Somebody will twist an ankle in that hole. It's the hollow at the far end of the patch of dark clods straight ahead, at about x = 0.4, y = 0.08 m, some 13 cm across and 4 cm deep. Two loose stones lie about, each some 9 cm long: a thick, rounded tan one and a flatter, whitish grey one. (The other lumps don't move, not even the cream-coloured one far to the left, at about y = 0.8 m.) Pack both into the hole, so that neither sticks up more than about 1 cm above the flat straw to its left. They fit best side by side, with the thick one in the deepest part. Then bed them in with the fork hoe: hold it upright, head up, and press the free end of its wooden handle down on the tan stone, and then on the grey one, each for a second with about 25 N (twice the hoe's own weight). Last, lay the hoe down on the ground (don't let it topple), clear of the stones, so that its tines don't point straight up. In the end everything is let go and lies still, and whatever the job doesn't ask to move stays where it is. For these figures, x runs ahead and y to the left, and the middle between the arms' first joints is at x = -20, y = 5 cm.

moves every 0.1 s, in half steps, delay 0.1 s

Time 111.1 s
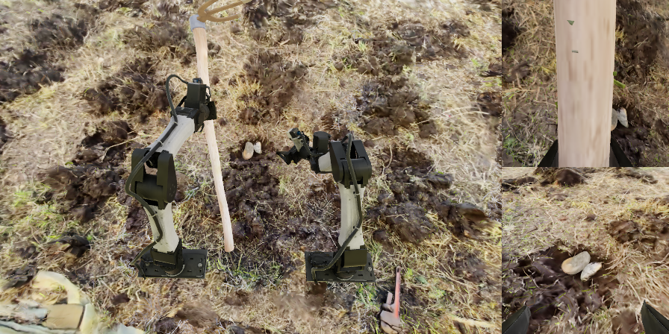C560 R531751420429538559566505575091 L457707433507566575599488502037

L524332499540506489490
L521342499537506489490
L517350497537506489490
L516356496535506490490
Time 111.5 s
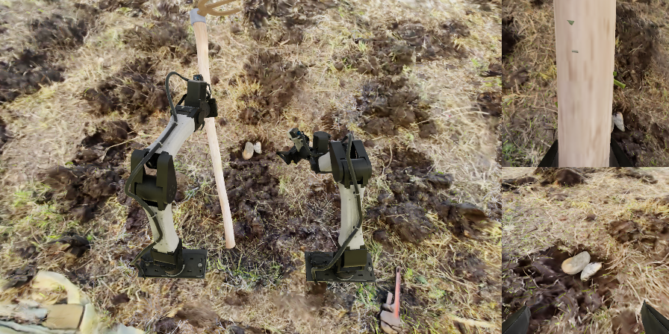C560 R531751420429538559566505575091 L458704434507564577599487501037

L525324497544508488490
L525324497544508488490
L524326496542508489490
L523330494541506490490
L521336493540506489490
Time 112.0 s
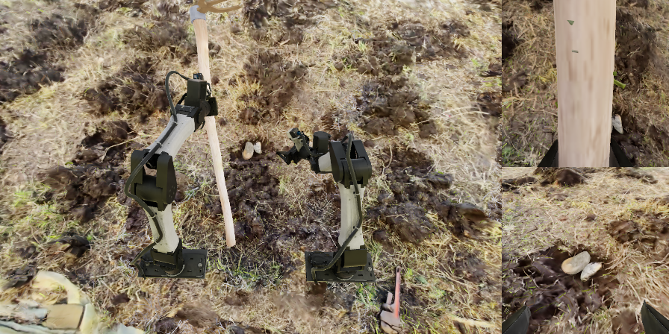C560 R531751420429538559566505575091 L458702434508562578599487500037

L518342493538506490490
L517348492537506489490
L516348493537506489490
L516348493537506489490
L516348493537506489490
L516348493535506490490
L516348493537506489490
